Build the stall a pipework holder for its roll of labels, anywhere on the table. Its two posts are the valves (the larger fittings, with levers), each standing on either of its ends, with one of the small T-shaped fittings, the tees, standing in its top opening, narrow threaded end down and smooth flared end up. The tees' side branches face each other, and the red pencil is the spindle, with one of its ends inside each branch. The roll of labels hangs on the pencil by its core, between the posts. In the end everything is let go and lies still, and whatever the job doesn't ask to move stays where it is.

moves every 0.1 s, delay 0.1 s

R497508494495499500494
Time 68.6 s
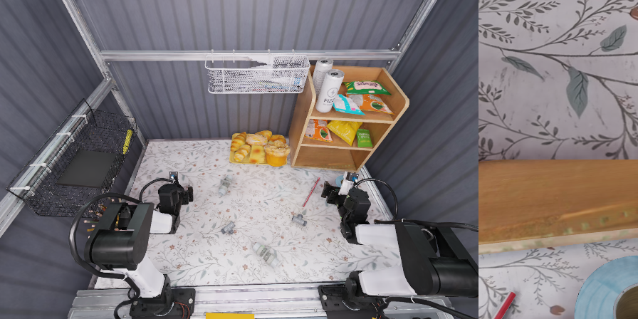C550 R601674363521533592597506476090 L431685370484546587599510512090

R494517488489498500494
R487517479485495498500 L502502498498501500494
R480513472484492497500 L504504496496501500494
R472505467484489496500 L508503493494503500500
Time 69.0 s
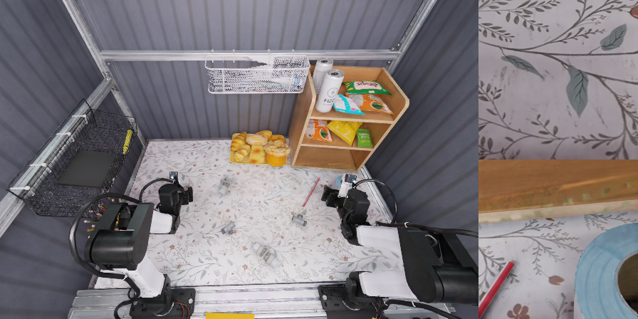C550 R599677359518542589598503479085 L431686370484548587599511512084

R469503465483488496500 L512499492493504500500
R468503463483487495500 L518490492493505499500
R469503463482487494500 L522483493494506499500
R471500465483488494500 L523481495495507499500
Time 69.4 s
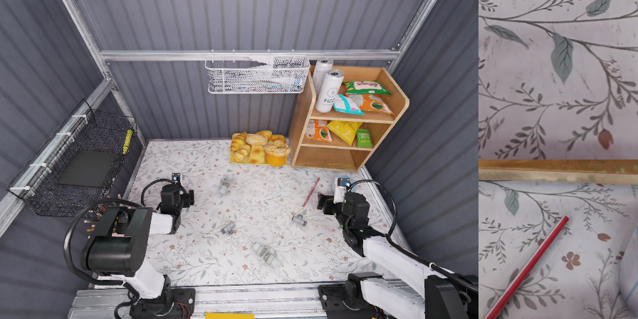C550 R587675349506551586600498494085 L434687366487555583599512507084

R472495467484488493500 L522482496495507499500
R473492468485489493500 L522484494494507499500
R474492467485490492500 L522484494493507499500
R476492467486491493500 L523482494494507499500
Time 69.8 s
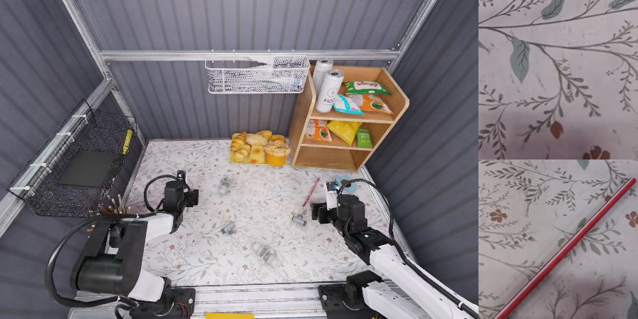C550 R575672340495561579599493511085 L441683365493559580599511500084

R477491467486492493500 L523481494494507499500
R479490468487493494500 L523482493493507498500
R478488468487493494500 L523482492493507498500
R479489469487493494500 L523482492493506498500
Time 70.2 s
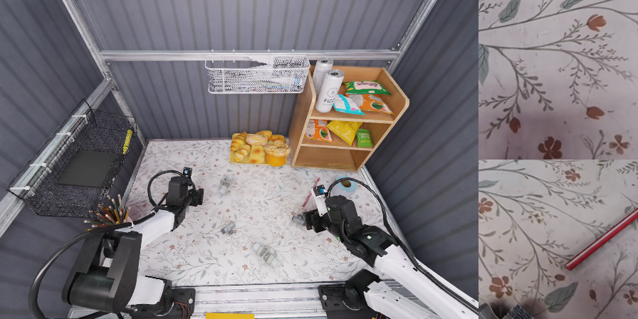C550 R564669331488571569596491527085 L448678363500564577599511491084

R478489469487494494500 L523482491494506498500
R479490469487494494500 L522481492494506498500
R478491469487493493500 L522480492494506498500
R479490469488493493500 L522480492494506498500
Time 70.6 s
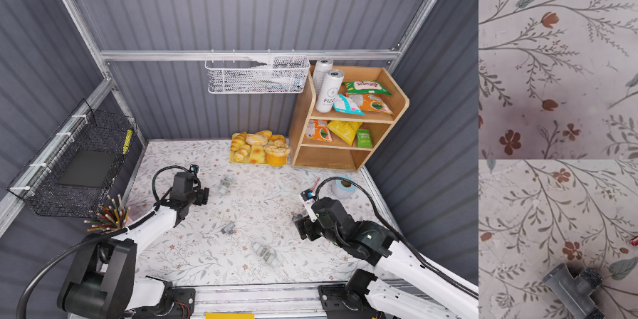C550 R553665321482579558591491541085 L455675361505569572598510484084

R478489470488493493500 L523479491494506498500
R478488470489493494500 L522480490494506498500
R478488470488493494500 L522480490494506498500
R477490468487492494500 L522479490494506497500
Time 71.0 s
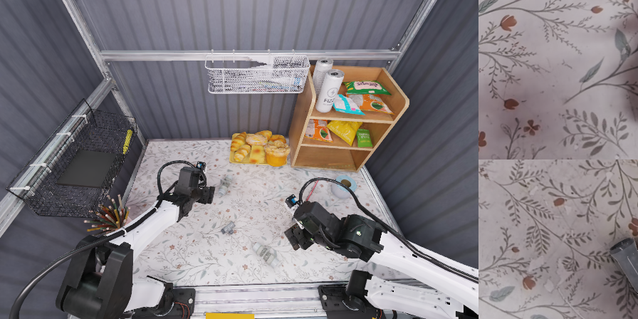C550 R542662312480587546584491553085 L462671360510574567597508476084

R476491467486492495500 L522479490493506497500
R474491466486491495500 L523478491494506497500
R474490466486491495500 L523479491494507498500
R476491468487492495500 L521483491494506498500
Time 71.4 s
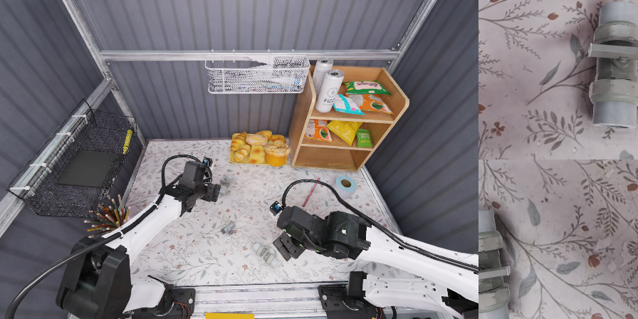C550 R533660304478592534577495563085 L468666358516576563595505470084

R480492470488492495500 L519487491494505498500
R489494477490495495500 L514492492494504499500
R495495482492497495500 L510496493494503499500
R501497488495499496500 L506497495496501499500
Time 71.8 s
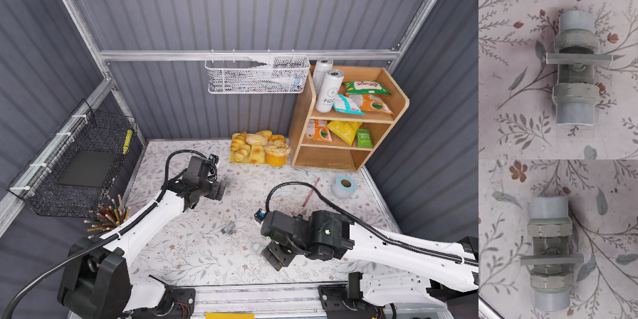C550 R524658297478595523571500570085 L474662357520578559594503465084

R504498492497500497500 L504497497
R505498495498500497500 L503497498
R505498496498500497500 L503496499
R505497496498500497500 L503496499
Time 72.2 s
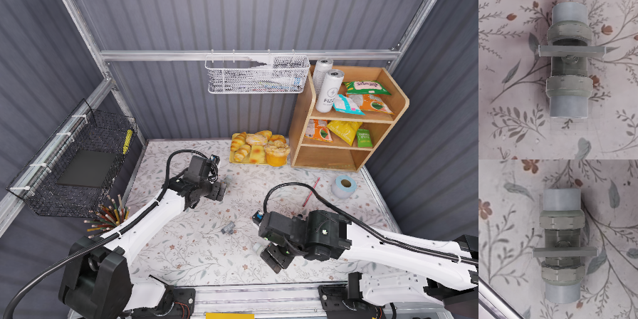C550 R524658295479596520570501571085 L474662356520579557593502464084

R505497497 L503496499
R504498497 L503496500
R503499498 L502497500
L501498500
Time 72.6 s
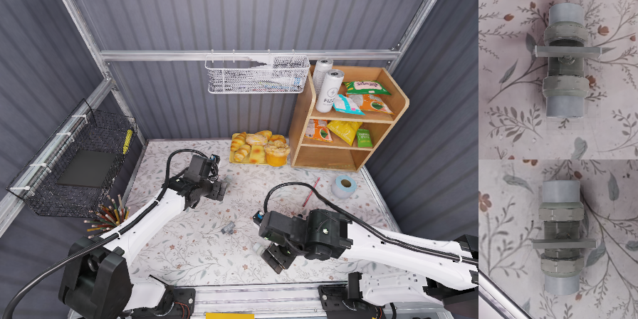C550 R525658295481596519570500571085 L475661356521579557593501464084

hold
hold
hold
hold
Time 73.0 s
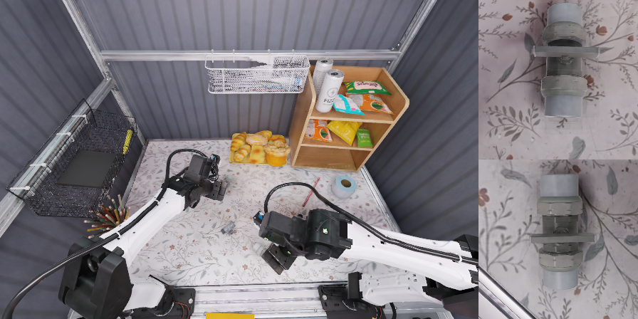C550 R525657294482597518571500571085 L475661356521580557593501464084

R498503501498500499500 L503499506502501499500
R496506502496500497500 L505499512505501498500
R495515505491499490500 L509503520507501497500
R496522508487498484500 L512506527510501497500
R491530515483499481500 L514513532511501496500
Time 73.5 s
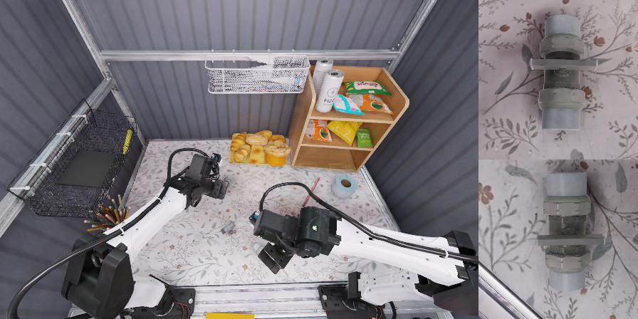C550 R523660295487598513571500571085 L476662359522578559593500464084

R488534517481498480500 L515518534511502496500
R488538516480497481500 L513527531510502497500
R490541513480496481500 L512532528509502497500
R496543507484496485500 L508538520507501498500
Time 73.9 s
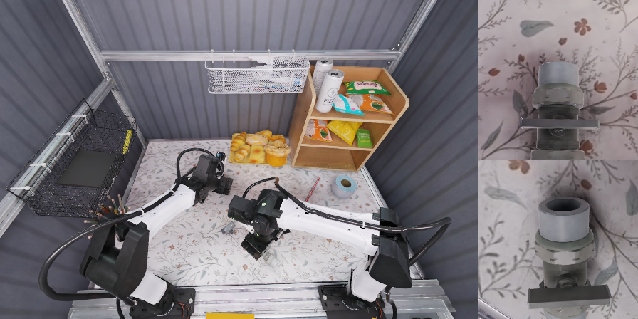C550 R515674303508599494571499570085 L481671368525573563593500463084

R499543504487497489500 L506541513505501499500
R507537498491497493500 L503538507504501500500
R508532498494498496500 L501534503503501500500
R509528497496498498500 L500527501503501500500
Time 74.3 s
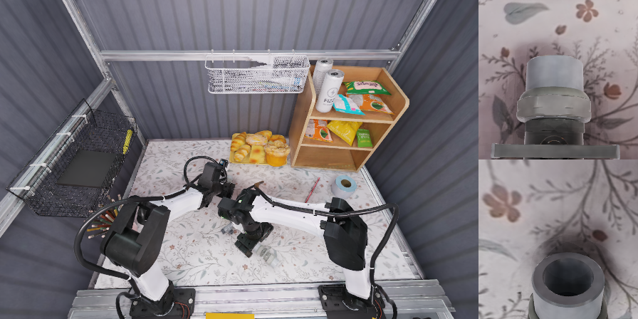C550 R513686304517597485570499571085 L482684370525574563593500463084

R510528497497498497500 L499523501503501500500
R509525498497499497500 L499518501503501500500
R508522498497499497500 L499515500503501500500
R509516498497499497500 L499510500
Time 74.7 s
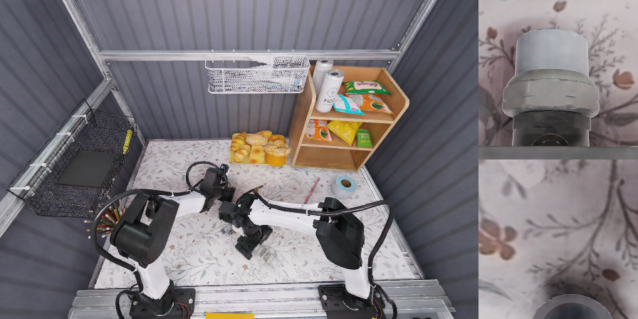C550 R513692304517597485570499571085 L482691371525573563593500463084

R511513497497499497500 L498507499
R511510497497499497500 L498505499
R512509496497499496500 L498506497
R512507497497499496500 L497507497
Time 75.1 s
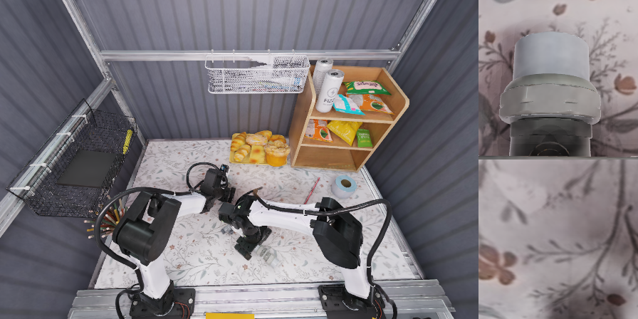C550 R513694305516598485570500571085 L483691372526572565593500463084

R513507496497499496500 L497507496
R513507496497499496500 L498506496
R513507496497499496500 L499502499
R511505497497499497500 L499500501
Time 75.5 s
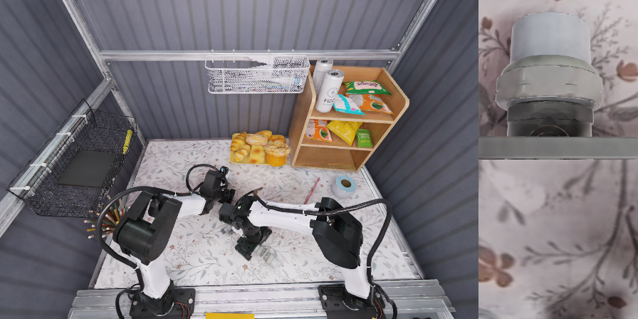C550 R514695304517597484570499572085 L482693370526572564593500462084

R507503499498499498500
R504501499498500499460 L500500500500500500460
R502501498499500499460 L500501499500500500460
R502500498499500499460 L500501499499500500460
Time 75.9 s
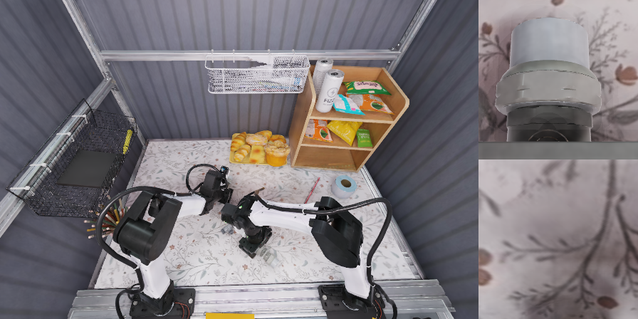C550 R515696304518597483569500572045 L482693371526571565592501462045

R502500498499500499460 L499501499499500500460
R502500498499500499461 L500501499499500500460
R502500498499500499461 L500501499499500500460
R502500498499500499461 L500501499499500500460
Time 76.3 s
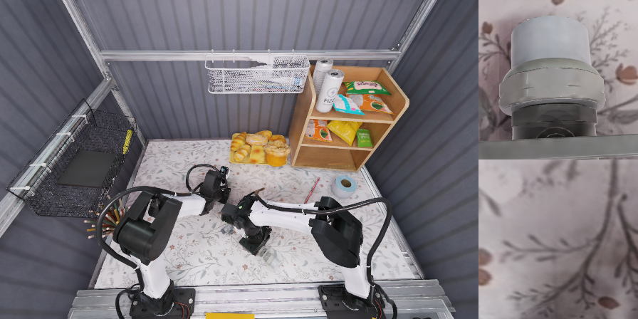C550 R516696304518597483569500572040 L482693371526571565592501462041

R502500499
R502500499
R502500499
R502500499
R502500499
R502500499
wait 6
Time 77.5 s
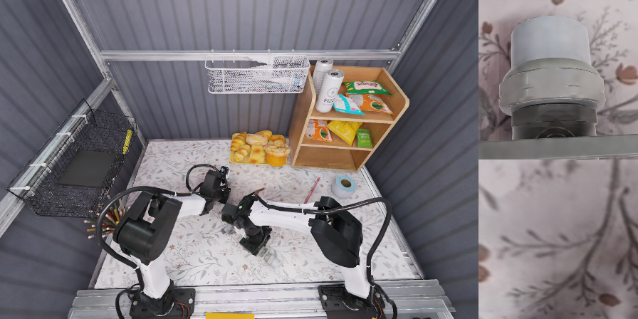C550 R516696304519596482569500572040 L482693371526572565592501462041

R501496499 L500499497
R502493499500500499490 L499497495498500501490
R500484500 L496491490497500501490
R497475502502500501490 L493485485495500502490
R493466505505499503490 L492477480493497500490
R491461507508498505490 L493471480492493498490
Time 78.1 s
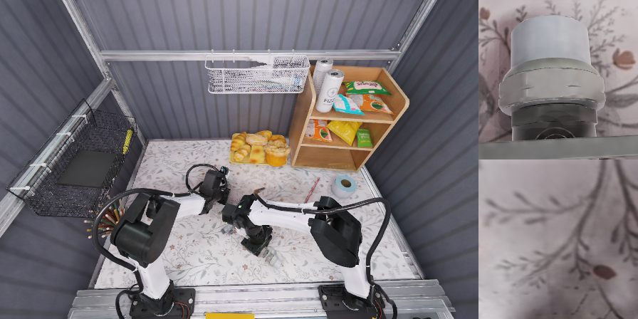C550 R518693303523595480569499572040 L481692367525576560592500462041

R487462509515497509490 L497467487490488495490
R483463509521495512490 L502464496489483492490
R479465507526494516490 L509463503489480489490
R478470507529494517490 L513465506488478488490
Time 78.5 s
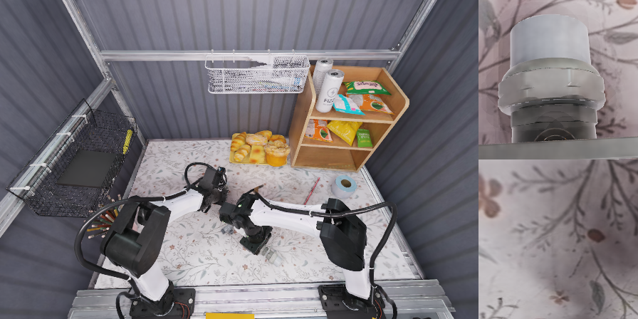C550 R516686303520598491565494576040 L480688361520585548596492474041

R478475509530496519490 L514470506486476488490
R474476512531497521490 L514476505484476488490
R471475514531499524490 L514483502481476488490
R468472514532500526490 L513486499479476488490
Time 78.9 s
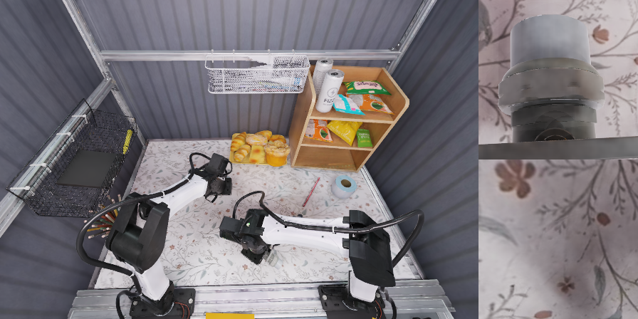C550 R515684300512598514559482579040 L484681363520591537598479498041

R466470514532501528490 L515485500479477488490
R465468514531501530490 L515484500480477488490
R464466515530503532490 L515483499480477488490
R463463515529504533490 L515484498479477488490
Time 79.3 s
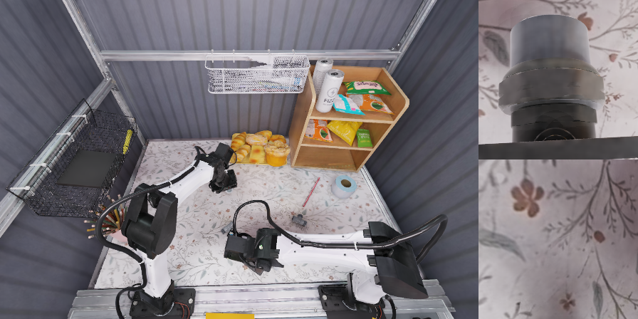C550 R513683299499594535558472577040 L490679363524595520593471524041

R461460514529505536490 L515484499478477487490
R460458513528505537490 L514485499478476487490
R461456512527506539490 L513485499477476487490
R460453512526507541490 L512484499476476487490
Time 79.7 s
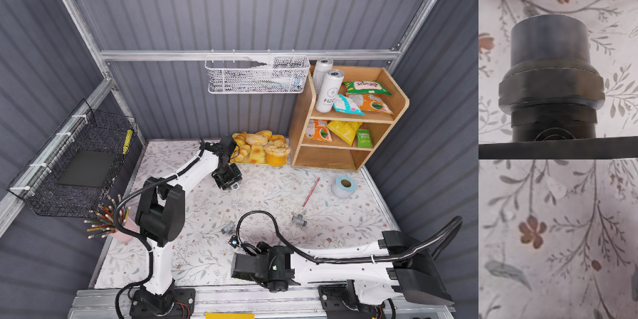C550 R511682298486585550560467573040 L494676363531595507583470546041

R460450511524509543490 L514483500476477487490
R461447509522509545490 L514483499476477487490
R462444508521510547490 L514483498476477487490
R463443507519511549490 L515484497475477486490
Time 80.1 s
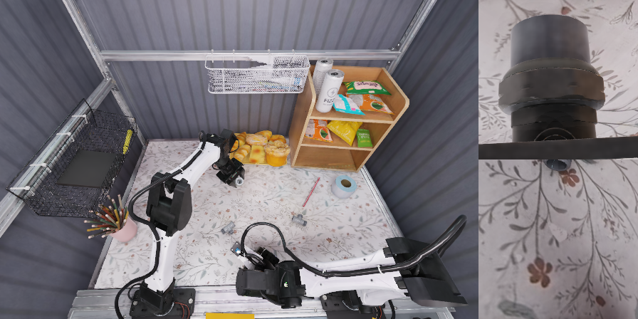C550 R507681298469569566567467567040 L500673365542590493566475571041

R463443505516511550490 L514484496474477486490
R465443504514512550490 L514483496473477486490
R468445502511511549490 L513484496474478487490
R471447501510511547490 L512484497476479488490
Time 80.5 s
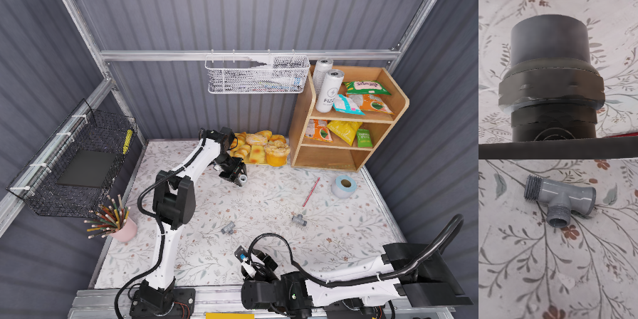C550 R502677297457551574575476561040 L504672365554583484547487587041

R477456503509512542490 L511489498480483489490
R481462504508512538490 L511493500484486489490
R485471505506511533490 L508502499487489491490
R489482504504508527490 L506509498490492492490
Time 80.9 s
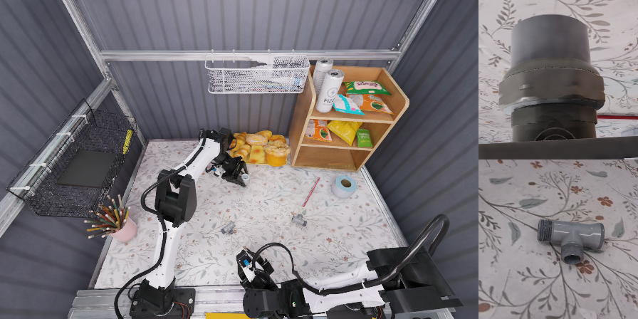C550 R499677297453537580582484556040 L506672364561576480534498594041

R491488502502506522490 L503514498492495494490
R492494501500504518490 L502512500496496495490
R492497500499502515490 L502506502498497495490
R493498498498501513490 L501503501498497495490
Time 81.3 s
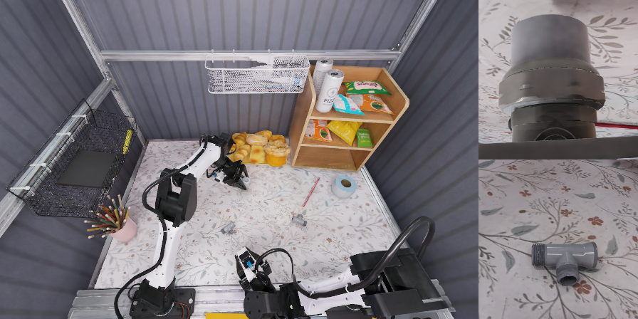C550 R498676299454528584586490550040 L507678363563575477531503595041

R494498497497500511490 L502497501498498495490
R494499497497499509490 L501495501498498495490
R494499497496498508490 L501494500498498496490
R494499497496498508490 L501494500498498496490
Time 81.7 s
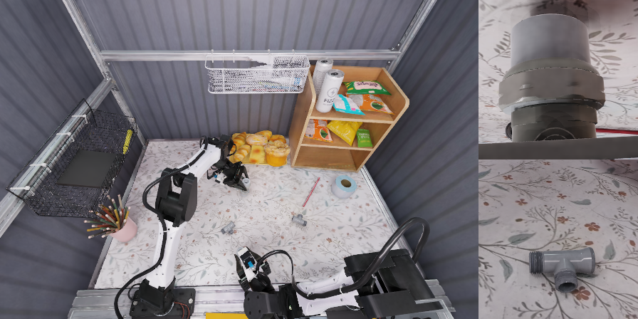C550 R498676299455526585587492549040 L507679364563574478531502595041

R494499496496498508490 L500494499497498496490
R494499496496498508490 L500494499497498496490
R494499496496498508490 L500495499497498497490
R494498496496498508490 L500496498498499498490
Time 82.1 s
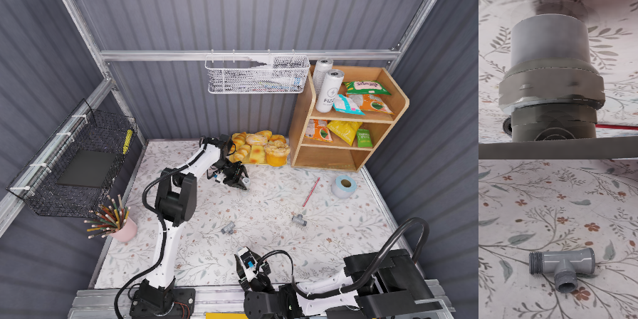C550 R498676299455526585587492549040 L507678364565573478530502595041

R494499496496498508490 L501497498
R494499496496498508490 L501497498
R494499496496498508490 L501497499
R494499496496498508490 L500498499
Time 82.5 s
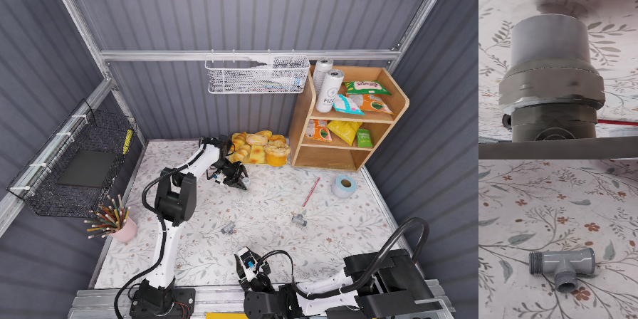C550 R498676299455526585587492549040 L507678364566572477529503596041

R494499496496498508490 L500498499
R494499496496498508490 L500498499
R494499496496498508490 L500498499
R494499497496498508490 L500498499
R494499497496498508490 L500498499
R494498496496498508490 L500498499
R494499496496498508490
R494499496496498508490
R494499496496498508490 L500498500
R494499496496498508490 L500498500
R494499496496498508490 L500498500
R494499496496498508490 L500498500
R494499496496498508490 L500498500
R494499497496498508490 L500498500
R494499497496498508490 L500498501
R494499496496498508490 L500499501
R494499496496498507490 L500501501
R494499496496498507490 L500502501
R494499496496498508490 L500504501
R494499496496498508490 L500505501
R494499496496498508490 L501505502
R494499496496498508490 L501505503
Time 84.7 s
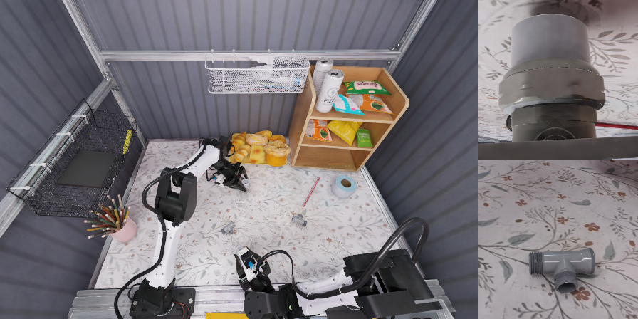C550 R498676299455526585587492549040 L507679363566572476529505596041

R494499496496498508490 L501504504
R494498496496498508490 L501505503
R494498497496498507490 L501505503
R494499497496498507490 L501506503
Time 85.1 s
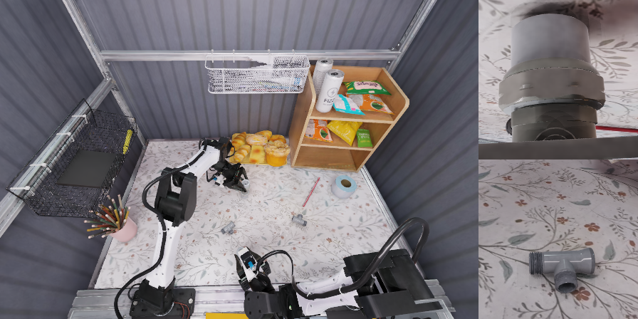C550 R498676299455526585587492549040 L507680363566572476529505596041

R494499496496498508490 L501507503
R494499496496498508490 L501509503
R494499496496498508490 L502510503
R494499496496498508490 L502511503
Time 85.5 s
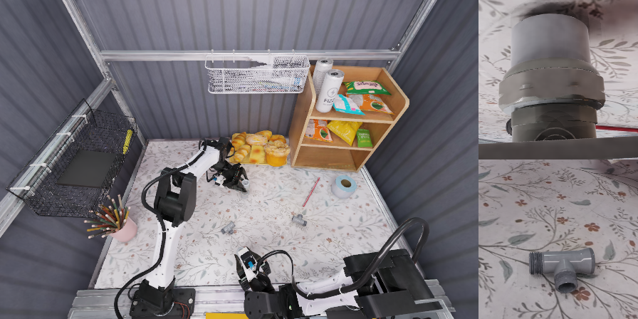C550 R498676299455526585587492549040 L507680362566571477529504596041

R494499496496498507490 L501513504
R494499496496498508490 L501513504
R494499496496498508490 L500500500
R494499496496498508490 L500500500500500500490
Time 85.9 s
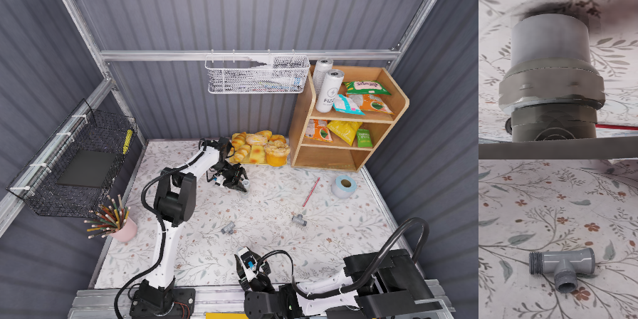C550 R498676299455526585587492549040 L507680363567571477529503596041

R494499496496498508490
R494499496496498507490
R494500497496498507490
R494502497496498508490
R494503496496498508490
R500500500500500500490
hold
R500499500
R499498499
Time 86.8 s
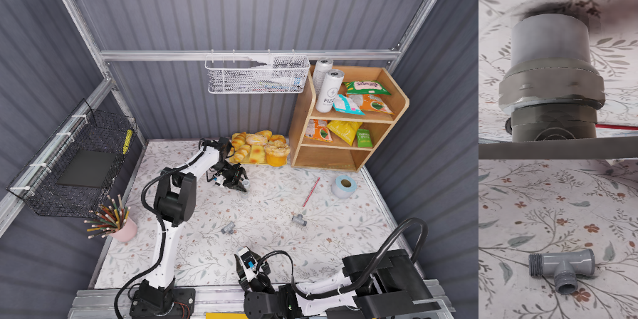C550 R498676299455526586587492548040 L507680363567571477529503596041

R499497499
R499496499
R499495499
R499494499
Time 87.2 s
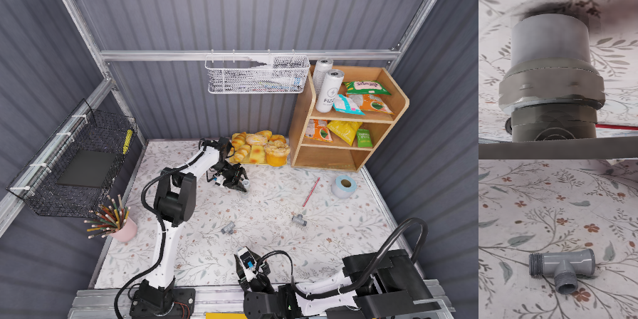C550 R498676299455526585587492548040 L507680363567571477529503596041

R498494499
R498493500
R498492500
R498491500500500503490
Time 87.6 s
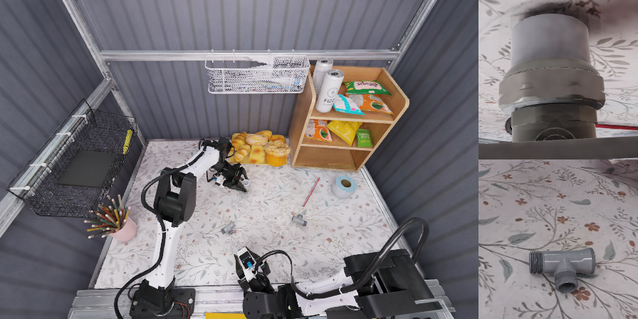C550 R498676299455527585587490549040 L507680363567571477529503596041

R498492500500500503490
R498491500500500504490
R498491500500500504540 L500501500500500500540
R498492500500500504540 L500500500500500500540
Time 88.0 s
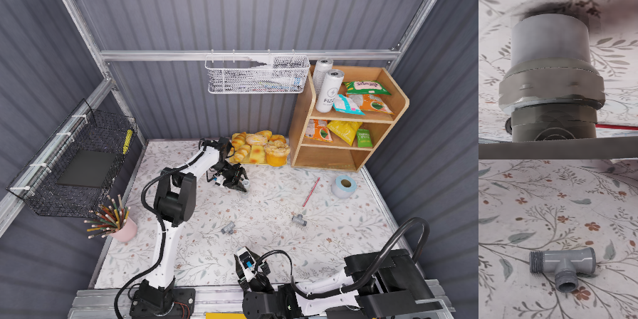C550 R498676299455527585586489549044 L507680363567571477529503596044

R498491500500500504540 L500500500500500500540
R497487501499501508510 L500501500500500501508
R496486501499501508505
R496487501499501508500
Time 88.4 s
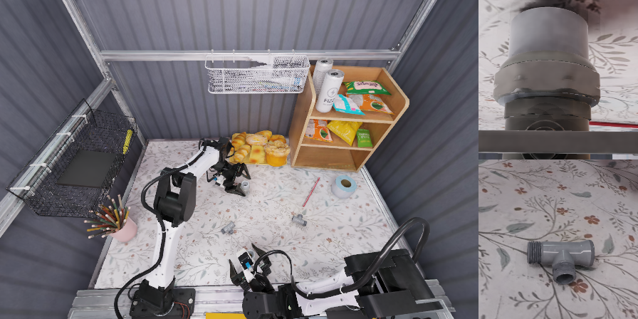C550 R499677299455529584586487550086 L507680362567571477529503596085

R497489501500501507500
R497493501500501506500
R499496501500501504500 L499502501
R504499499500502499500 L496499499499500501500
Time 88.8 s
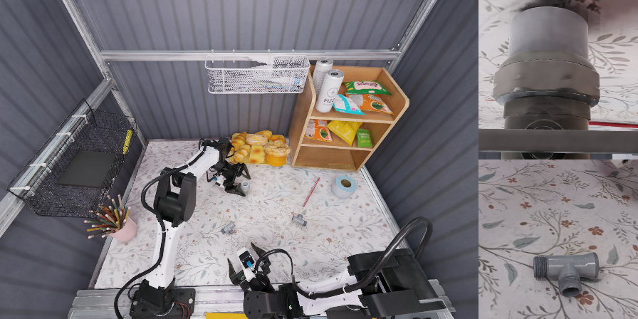C550 R497674299453526584586492550086 L507680362567571477529503596085

R509503497500502495500 L494496497498500501500
R516500491500502494500 L490489497497500502500
R520496487501502493500 L485481498
R522488481501501493500 L481472504502502500500
